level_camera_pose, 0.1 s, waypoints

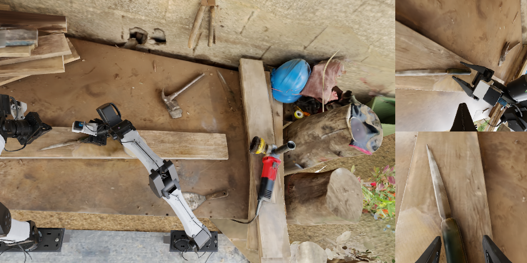R -172 1099 396, -71 70 -1, -6 -5 100, 51. L -280 963 362, 50 77 39, 60 -64 49, 0. Camera 1147, 26 89 38, 96 -28 0
R457775349429570499494495600051 L430741340550577539560436549000

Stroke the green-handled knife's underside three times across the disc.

R457782348430572499495496600052 L430741341550577539560436549000
